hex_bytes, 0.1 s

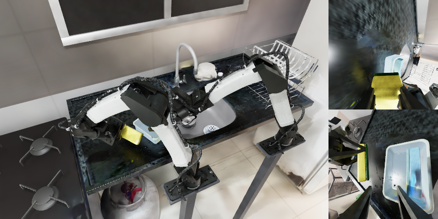R -41 707 641, -72 69 7, 52 48 71, 52. L -178 717 633, 34 69 63, 38 -72 58, 40. Camera 794, 0 69 73, 100 0 0

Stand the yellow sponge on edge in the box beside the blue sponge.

8017F582981A7FC80771280080080080A7FF805A1E
